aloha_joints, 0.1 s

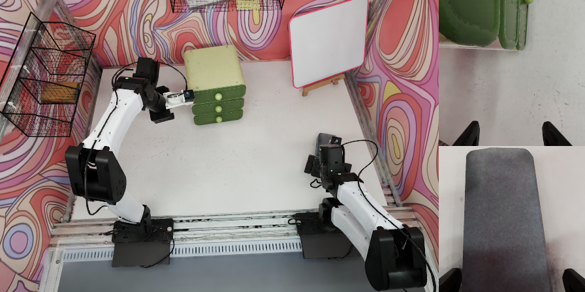R joints 2 45 8 -18 20 15, 204 -348 22, 56 -30 -77, -36 -93 10, 94. L joints -12 91 82 -56 8 70, 364 204 186, 37 -21 -90, -93 -15 -34, 59. Camera -188 39 933, 47 0 -88, -4 -100 -2
[-0.204, 1.595, 1.430, -0.985, 0.134, 1.224, 0.62, 0.029, 0.784, 0.144, -0.317, 0.353, 0.262, 0.99]

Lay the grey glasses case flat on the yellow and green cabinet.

[-0.204, 1.595, 1.430, -0.985, 0.134, 1.224, 0.62, 0.027, 0.786, 0.146, -0.304, 0.344, 0.261, 1.00]
